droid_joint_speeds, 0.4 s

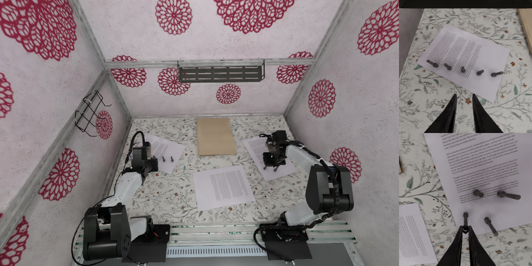R joints -2 92 58 -43 -2 -1, 320 -307 68, 23 2 -97, 0 -100 -2, 12. L joints 4 70 35 -15 1 0, 319 323 100, 65 3 -76, 6 -100 1, 28. Camera -125 61 880, 63 0 -77, -1 -100 -1

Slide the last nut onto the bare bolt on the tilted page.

[0.00, -0.25, -0.34, 0.47, 0.02, 0.00, 1.00, 0.00, 0.00, 0.00, 0.00, 0.00, 0.00, 0.70]
